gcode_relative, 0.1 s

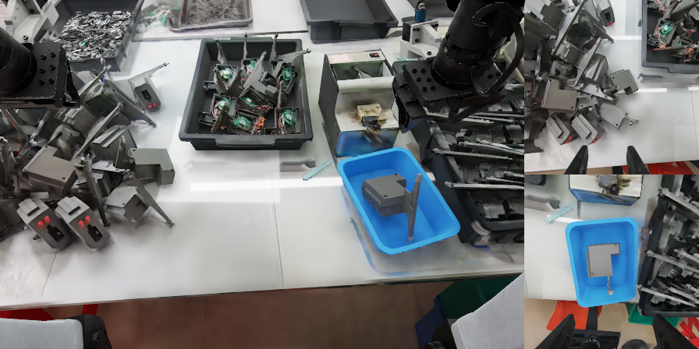R 309 -229 226, 14 -5 -99, 20 -98 8, 73. L 295 283 270, 48 0 -88, 2 -100 1, 35. Camera -68 0 567, 63 2 -78, 2 -100 -1

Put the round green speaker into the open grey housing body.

M2
